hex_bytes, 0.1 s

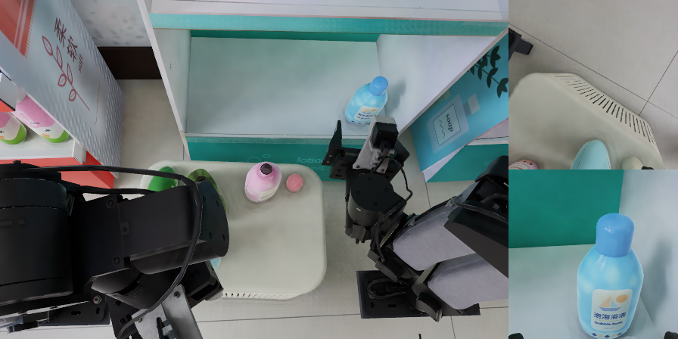R 227 611 277, 14 17 98, 99 -2 -13, 83. L -42 458 -10, 37 89 -27, -83 19 -53, 52. Camera 703, 5 95 31, 100 -5 0

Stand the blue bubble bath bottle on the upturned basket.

7CD8138AC7897F28181638008008008008008006D0
